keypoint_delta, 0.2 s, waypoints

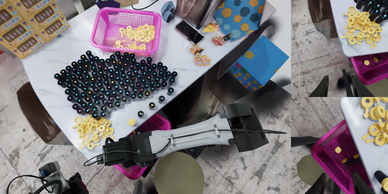R -75 669 -14, -30 95 -8, -27 0 96, 46. L -242 590 -97, -25 87 41, 85 -1 53, 40. Camera 762, 1 95 31, 100 -1 0

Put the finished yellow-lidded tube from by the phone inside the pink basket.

R499507494505500494500500502 L501501499502500504494500499
